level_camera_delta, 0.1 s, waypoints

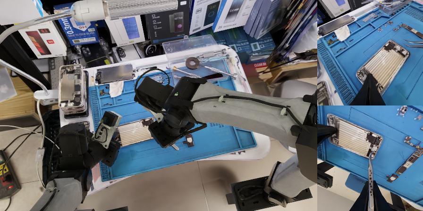R 22 713 191, -14 99 -7, 79 15 59, 10. L -126 764 210, 40 68 62, 86 -4 -51, 0. Camera 780, 0 93 37, 100 0 0

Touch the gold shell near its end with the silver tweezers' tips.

R492502497499500504490 L499509492495500500500
